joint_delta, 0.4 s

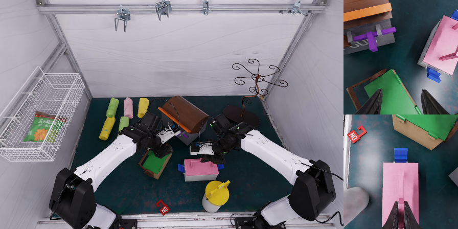R joints 30 87 70 -58 -25 -59, 235 -81 142, -1 49 -87, 100 4 0, 8. L joints -31 84 67 -41 18 27, 292 76 162, 28 -51 -81, -88 -47 -1, 55. Camera -133 63 875, 65 -1 -76, -2 -100 0

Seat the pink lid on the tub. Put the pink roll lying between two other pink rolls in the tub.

R495507483523488489492 L500500500500500500501
